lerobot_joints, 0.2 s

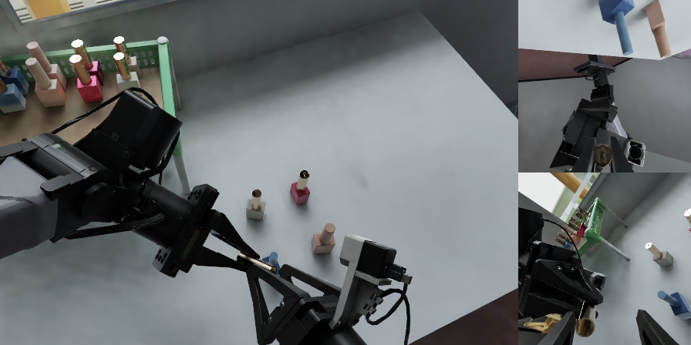R joints 85 68 21 26 52 68, 152 -25 165, 83 50 -24, 17 -64 -75, 59. L joints -37 88 56 -33 59 -104, 171 8 167, -34 -81 -48, 85 -48 22, 14. Camera 24 13 627, 49 -5 -87, -6 -100 3
{"right_j1.pos": 85.1, "right_j2.pos": 67.8, "right_j3.pos": 20.8, "right_j4.pos": 26.3, "right_j5.pos": 52.4, "right_j6.pos": 67.5, "right_grip.pos": 64, "left_j1.pos": -36.5, "left_j2.pos": 87.7, "left_j3.pos": 56.4, "left_j4.pos": -33.5, "left_j5.pos": 59.4, "left_j6.pos": -103.6, "left_grip.pos": 15}

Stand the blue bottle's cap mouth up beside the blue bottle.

{"right_j1.pos": 84.8, "right_j2.pos": 66.8, "right_j3.pos": 21.4, "right_j4.pos": 28.8, "right_j5.pos": 50.9, "right_j6.pos": 65.9, "right_grip.pos": 65, "left_j1.pos": -36.5, "left_j2.pos": 87.7, "left_j3.pos": 56.4, "left_j4.pos": -33.5, "left_j5.pos": 59.4, "left_j6.pos": -103.6, "left_grip.pos": 0}
